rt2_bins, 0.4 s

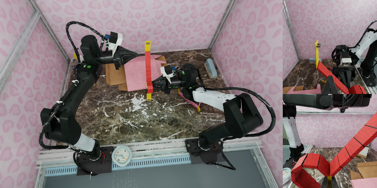R 260 -28 259, -1 100 0, 100 1 0, 5. L 319 39 407, 0 -100 1, -100 0 0, 0. Camera -164 39 869, 52 -2 -85, -8 -100 -3

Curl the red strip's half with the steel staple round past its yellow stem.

0 128 128 128 128 128 128 255 128 126 129 128 127 128 254
